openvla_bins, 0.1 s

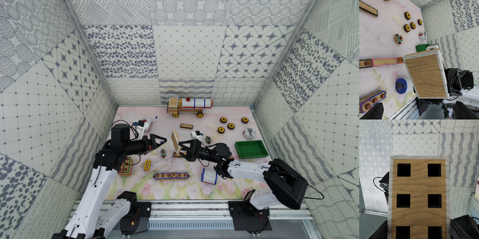R 2 133 692, -96 -26 -4, -20 61 77, 63. L -92 109 674, 81 -6 59, 53 -38 -76, 82. Camera 894, 0 -63 -78

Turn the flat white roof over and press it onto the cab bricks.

128 128 128 128 129 128 64 133 126 128 120 135 124 239
